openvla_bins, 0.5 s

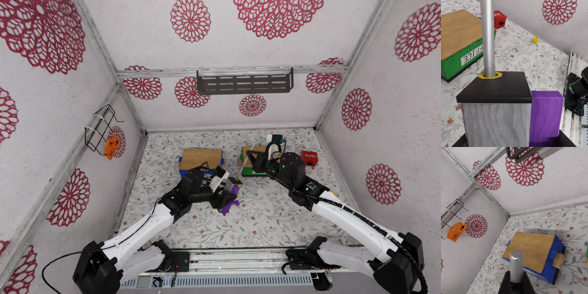R 115 24 707, -62 -47 63, 69 4 72, 9. L 38 180 732, 87 5 50, 43 44 -79, 64. Camera 888, -3 -63 -77

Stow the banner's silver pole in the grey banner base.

128 128 129 128 128 128 0 128 128 128 128 128 128 62
